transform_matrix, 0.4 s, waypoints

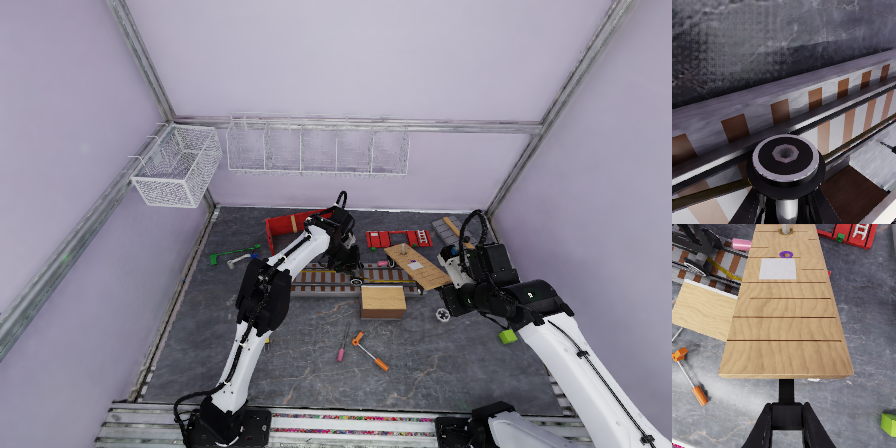R 268 -222 217, 46 17 -87, 35 -94 0, 20. L 419 -8 67, -3 -51 -86, -8 -86 51, 26. Camera -51 50 859, 64 1 -77, 3 -100 1
right matrix: 0.820 0.345 0.457 0.268 0.301 -0.939 0.169 -0.222 0.487 -0.001 -0.873 0.217; gripper: 0.020
left matrix: 0.996 -0.081 -0.029 0.419 -0.085 -0.858 -0.507 -0.008 0.017 0.508 -0.861 0.067; gripper: 0.026

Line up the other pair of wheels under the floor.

right matrix: 0.819 0.345 0.458 0.268 0.301 -0.939 0.169 -0.222 0.489 -0.001 -0.872 0.218; gripper: 0.000
left matrix: 0.997 -0.070 -0.033 0.415 -0.077 -0.867 -0.493 -0.009 0.006 0.494 -0.870 0.063; gripper: 0.025
